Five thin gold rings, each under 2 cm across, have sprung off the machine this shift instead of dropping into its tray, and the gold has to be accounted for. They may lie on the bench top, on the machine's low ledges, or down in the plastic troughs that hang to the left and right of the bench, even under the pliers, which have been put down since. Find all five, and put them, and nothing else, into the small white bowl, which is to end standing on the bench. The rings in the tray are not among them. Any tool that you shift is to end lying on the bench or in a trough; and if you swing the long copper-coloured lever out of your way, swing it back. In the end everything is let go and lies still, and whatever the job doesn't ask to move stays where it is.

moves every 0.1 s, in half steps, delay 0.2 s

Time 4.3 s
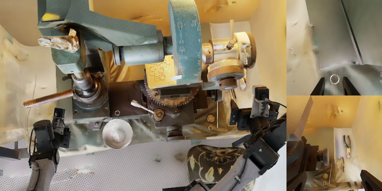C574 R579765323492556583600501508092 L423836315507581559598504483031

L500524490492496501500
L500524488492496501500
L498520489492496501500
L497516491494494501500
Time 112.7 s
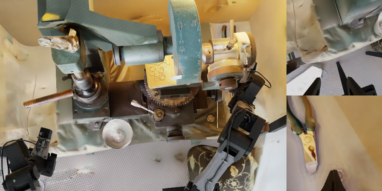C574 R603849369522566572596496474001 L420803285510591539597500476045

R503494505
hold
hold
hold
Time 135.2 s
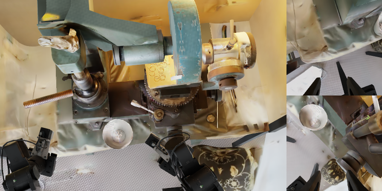C574 R518789289470583547558476578044 L420803285510591539597500476045

done
